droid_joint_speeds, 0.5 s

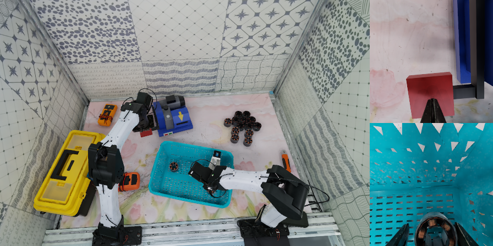R joints 55 92 46 -31 32 69, 239 -119 36, 52 -16 -84, -30 -95 -1, 56. L joints -16 121 109 -61 -8 -22, 466 198 115, 29 5 -96, 13 -99 -1, 2. Camera -108 22 995, 56 -2 -83, -6 -100 -1

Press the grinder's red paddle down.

[0.00, 0.00, 0.00, 0.01, 0.00, 0.00, 0.42, 0.00, 0.00, 0.00, 0.00, 0.00, 0.00, 0.98]
